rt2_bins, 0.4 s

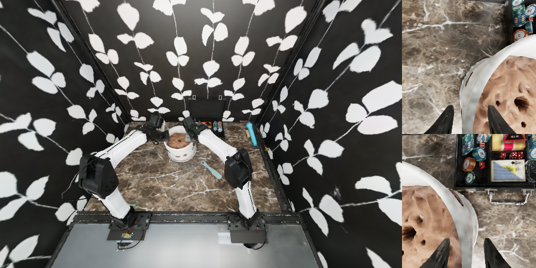R 443 -13 152, 53 10 -84, 0 -99 -11, 42. L 446 174 154, 52 -10 -85, 0 -99 12, 42. Camera -49 -58 793, 64 -1 -77, 0 -100 1

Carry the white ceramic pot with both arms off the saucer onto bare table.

0 129 128 128 128 128 128 139 128 128 128 128 128 128 140
